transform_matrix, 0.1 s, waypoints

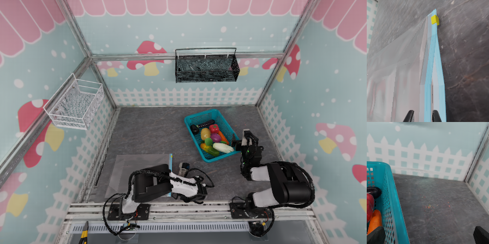R 365 -319 137, 99 -9 -10, -7 -98 16, 93. L 168 103 34, 69 50 -52, -1 -71 -70, 18. Camera -132 34 876, 63 -1 -77, -1 -100 0
right matrix: 0.113 -0.072 0.991 0.365 0.154 -0.984 -0.089 -0.319 0.982 0.162 -0.100 0.137; gripper: 0.093
left matrix: 0.722 -0.011 0.692 0.168 -0.491 -0.713 0.501 0.103 0.487 -0.701 -0.520 0.034; gripper: 0.018

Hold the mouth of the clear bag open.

left matrix: 0.718 -0.013 0.696 0.168 -0.491 -0.718 0.493 0.103 0.493 -0.696 -0.522 0.033; gripper: 0.000
